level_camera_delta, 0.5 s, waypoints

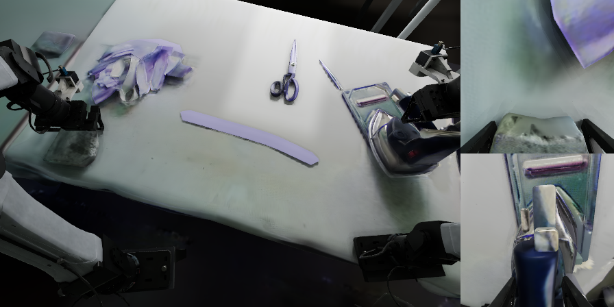R 445 434 265, -1 100 7, 99 0 16, 50. L -376 550 284, -1 99 10, 100 0 3, 94. Camera 564, 3 93 36, 100 -4 0

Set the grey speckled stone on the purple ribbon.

R500502500499500500499 L500497495498498500501
